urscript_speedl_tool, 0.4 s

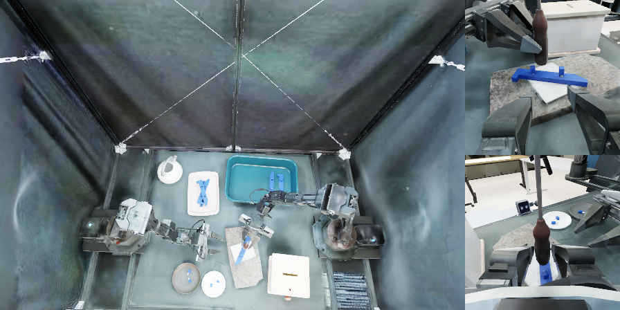R 83 1166 160, -46 39 -80, -86 4 51, 23. L -12 1187 159, 97 18 -16, -16 0 -99, 34. Camera 1258, 2 89 45, 100 -2 0

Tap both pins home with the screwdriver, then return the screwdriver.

speedl(in_tool([0.006, -0.004, 0.022, 0.00, 0.00, 0.00]), a=5) # right
rq_move(255) # right
speedl(in_tool([0.000, 0.000, 0.000, 0.00, 0.00, 0.00]), a=5) # left
rq_move(113) # left
